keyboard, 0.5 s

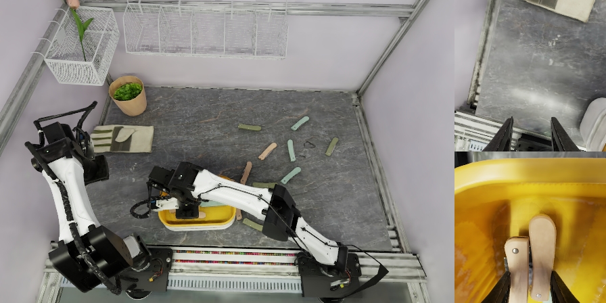R -109 838 241, -7 100 -5, -6 5 100, 42. L -377 744 319, -7 97 23, 96 0 29, 40. Camera 936, 2 88 48, 100 -2 0

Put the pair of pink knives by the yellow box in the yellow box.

R> f4 x11 L> x1
